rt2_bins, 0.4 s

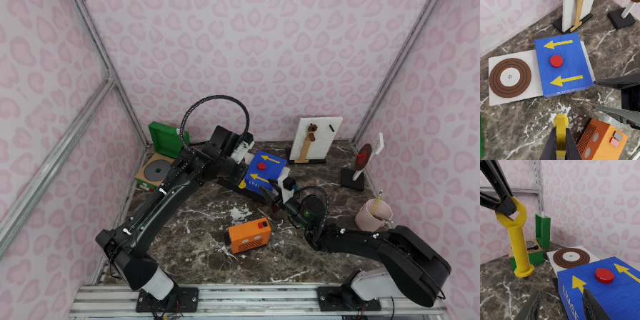R 316 -34 229, 73 68 5, 68 -73 -3, 42. L 322 57 312, 50 -42 -76, -64 -77 1, 8. Camera -111 64 887, 64 -1 -77, -1 -100 0

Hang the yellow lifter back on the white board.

0 121 142 126 125 127 137 138 128 128 128 128 128 128 255
